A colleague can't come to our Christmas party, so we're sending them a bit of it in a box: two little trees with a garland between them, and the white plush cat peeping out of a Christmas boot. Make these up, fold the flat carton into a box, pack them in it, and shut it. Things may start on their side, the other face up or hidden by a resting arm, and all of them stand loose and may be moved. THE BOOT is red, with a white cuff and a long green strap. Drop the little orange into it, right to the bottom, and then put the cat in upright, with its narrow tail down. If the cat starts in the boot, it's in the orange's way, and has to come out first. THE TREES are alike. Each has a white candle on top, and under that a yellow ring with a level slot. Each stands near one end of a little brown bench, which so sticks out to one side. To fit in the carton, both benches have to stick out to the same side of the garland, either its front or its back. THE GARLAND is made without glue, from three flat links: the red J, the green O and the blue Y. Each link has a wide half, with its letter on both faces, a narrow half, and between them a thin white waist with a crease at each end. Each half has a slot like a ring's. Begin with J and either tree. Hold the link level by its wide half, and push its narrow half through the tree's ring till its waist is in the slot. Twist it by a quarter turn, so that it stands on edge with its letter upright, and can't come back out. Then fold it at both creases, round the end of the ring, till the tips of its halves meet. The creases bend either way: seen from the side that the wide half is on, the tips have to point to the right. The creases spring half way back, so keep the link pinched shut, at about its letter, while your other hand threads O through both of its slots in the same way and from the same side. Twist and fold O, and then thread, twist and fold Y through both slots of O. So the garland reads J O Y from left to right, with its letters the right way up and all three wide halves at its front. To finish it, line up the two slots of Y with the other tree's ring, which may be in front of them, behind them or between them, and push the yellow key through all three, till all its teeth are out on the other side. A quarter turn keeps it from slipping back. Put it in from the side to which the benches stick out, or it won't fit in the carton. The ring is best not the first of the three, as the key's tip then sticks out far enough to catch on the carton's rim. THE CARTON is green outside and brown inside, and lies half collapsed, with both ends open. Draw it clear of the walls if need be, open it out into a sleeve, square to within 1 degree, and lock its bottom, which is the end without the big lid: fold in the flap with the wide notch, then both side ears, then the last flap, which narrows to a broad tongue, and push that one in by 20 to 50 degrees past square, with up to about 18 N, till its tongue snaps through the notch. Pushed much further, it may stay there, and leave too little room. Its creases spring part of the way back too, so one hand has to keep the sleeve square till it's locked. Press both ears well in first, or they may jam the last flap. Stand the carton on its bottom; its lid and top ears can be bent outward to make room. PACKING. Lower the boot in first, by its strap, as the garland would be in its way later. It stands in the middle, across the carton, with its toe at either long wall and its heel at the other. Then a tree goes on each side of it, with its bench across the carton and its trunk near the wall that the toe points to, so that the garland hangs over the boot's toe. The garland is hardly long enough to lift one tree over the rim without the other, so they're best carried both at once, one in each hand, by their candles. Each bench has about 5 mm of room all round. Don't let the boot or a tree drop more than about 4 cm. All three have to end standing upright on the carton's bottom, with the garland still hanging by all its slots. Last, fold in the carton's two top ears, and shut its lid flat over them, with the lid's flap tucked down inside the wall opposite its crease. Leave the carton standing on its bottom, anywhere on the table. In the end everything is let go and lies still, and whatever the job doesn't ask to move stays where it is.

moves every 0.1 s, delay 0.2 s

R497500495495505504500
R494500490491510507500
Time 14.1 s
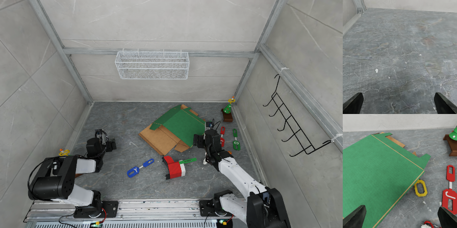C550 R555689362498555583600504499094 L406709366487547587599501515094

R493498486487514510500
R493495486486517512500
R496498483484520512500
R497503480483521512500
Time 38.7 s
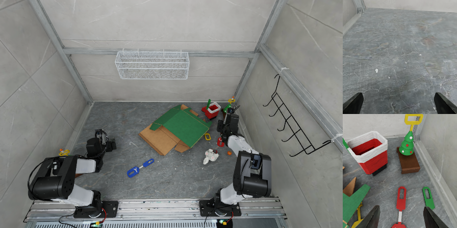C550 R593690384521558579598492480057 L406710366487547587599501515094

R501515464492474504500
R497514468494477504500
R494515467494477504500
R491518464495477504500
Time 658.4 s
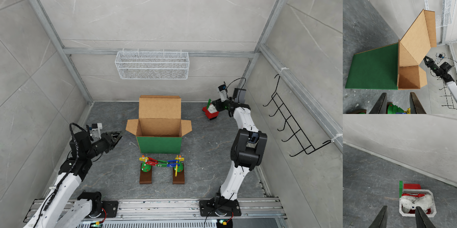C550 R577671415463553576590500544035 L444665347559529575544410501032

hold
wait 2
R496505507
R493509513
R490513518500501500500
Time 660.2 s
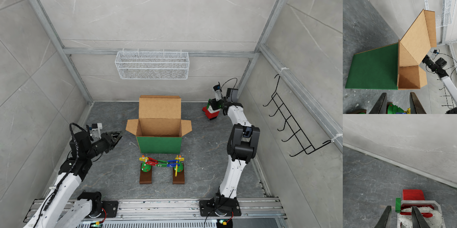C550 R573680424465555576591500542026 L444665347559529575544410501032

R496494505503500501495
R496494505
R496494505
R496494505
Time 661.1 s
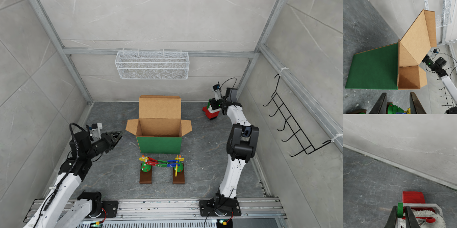C550 R573679425465555576591500542009 L444665347559529575544410501032

R495497503
R495497503502500501491
R496497503502500501491
R498497503502500501495
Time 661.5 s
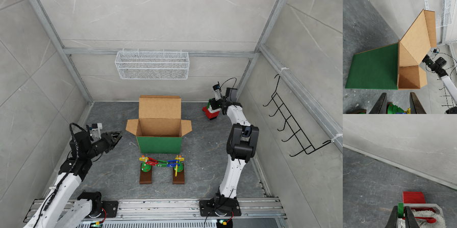C550 R572679425465555576591500542006 L444665347559529575544410501032

R498496503502500500495
R498496503502500500495
R498496503
R499496502
R498496502
R498497502
R498496502
R498496502
R498496502
R498496502
R498496502
R499496502
R499496502
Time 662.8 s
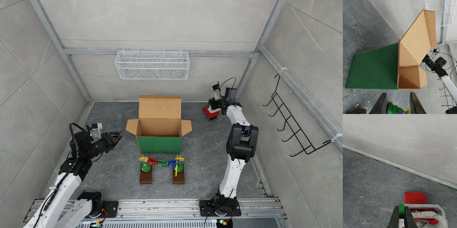C550 R572680425465555576591501541006 L444665347559529575544410501032

R499497502
R499497502
R500497502
R500496502
R500497502
R500497502
R500497502
R500497502
R500496502
R500497501
R500497501
R500497501
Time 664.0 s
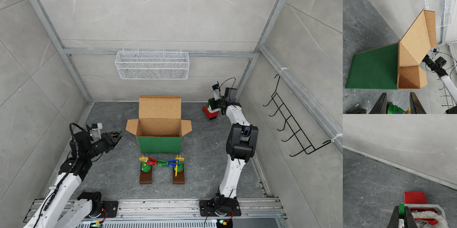C550 R572680425465555576591501541006 L444665347559529575544410501032

R500498500
R500497500
R500484497503499500495
R499469494504499500495
R499461485504501500495
R498453475504502500495
R498446465505504500495
R498446458504506500495
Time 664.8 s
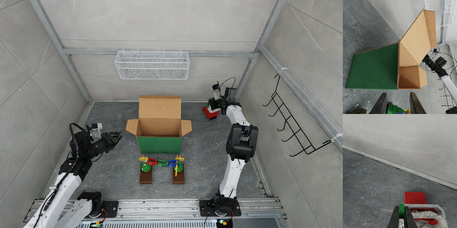C550 R572675423466554577592500540006 L444665347559529575544410501032

R496451455503507500495
R495458454501508500495
R491462455500508500495
R489463455499509501495
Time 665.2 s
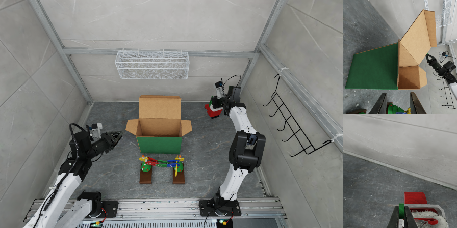C550 R570663413470551581593499535006 L444665347559529575544410501032

R487462457499509501495
R487462458499509501495
R486461456498510500495
R486462454498511500495
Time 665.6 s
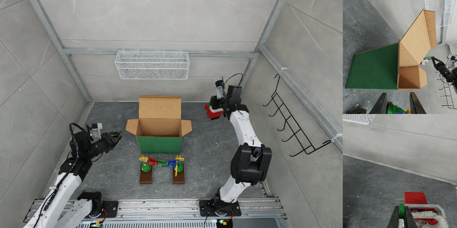C550 R564650400476550583596499529006 L444665347559529575544410501032

R485459450497511501495
R486452447498512501495
R488448448499512501495
R490448448500513500495
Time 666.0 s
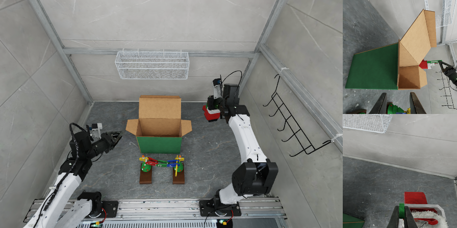C550 R556639388480552583597501523006 L444665347559529575544410501032

R494457453500512500495
R498467457498512500495
R501473461497512500495
R501473462497512499495
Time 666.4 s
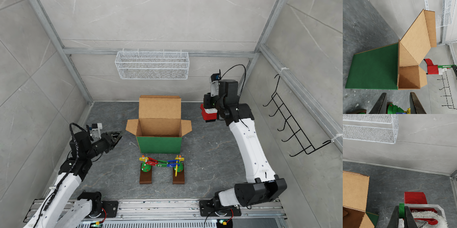C550 R549626377485550585599501517006 L444665347559529575544410501032

R500472462498512499495
R501472462498513499495
R497484472497513499495
R493497483496513498495
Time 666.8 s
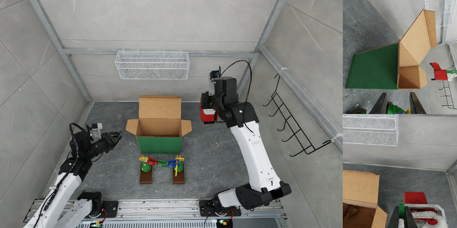C550 R544615368489549586599503511006 L444665347559529575544410501032

R483508492495511498495
R477510496496509497495
R486504496498508498495
R486498495500508498495
